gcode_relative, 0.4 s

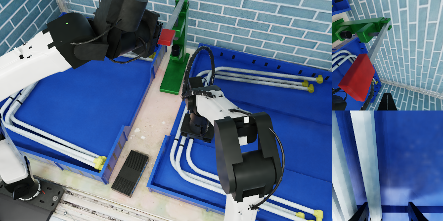R 317 -140 25, 2 -1 -100, 0 -100 1, 49. L 409 9 386, 88 -21 -43, 39 -18 90, 0. Camera -63 -160 800, 50 17 -85, 29 -96 -1

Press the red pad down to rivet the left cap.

T1 G91 G1 X0.5 Y5.8 Z0.3 A-0.1 B-0.1 C-0.1 S7.9
T2 G91 G1 X-0.1 Y0.1 Z0.6
